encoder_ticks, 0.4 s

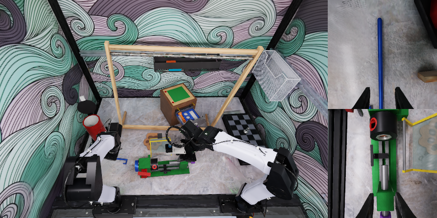R joints 48 89 69 -50 -19 -42, 184 -7 148, -3 46 -89, 100 7 0, 28. L joints 1 83 45 -46 -19 -82, 240 362 56, 10 32 -94, 99 -12 7, 35. Camera -128 68 888, 65 0 -76, -1 -100 0
2594,3056,2833,1475,1829,1567,28,2065,2989,2557,1529,1835,1118,35

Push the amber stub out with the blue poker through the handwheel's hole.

2594,3056,2833,1476,1829,1567,28,2067,2992,2552,1532,1829,1113,34
